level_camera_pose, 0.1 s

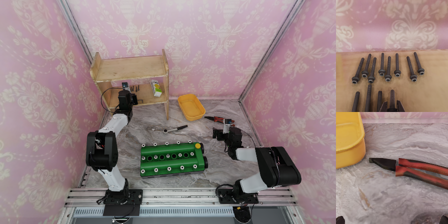R 354 797 503, -3 44 90, 100 2 3, 95. L -251 632 664, -14 28 95, 99 -1 14, 10. Camera 885, 0 77 63, 100 0 0
R588699376497544590600502503095 L437658416486528595599499514010

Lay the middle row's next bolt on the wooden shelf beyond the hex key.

L437657418487527595599500514000
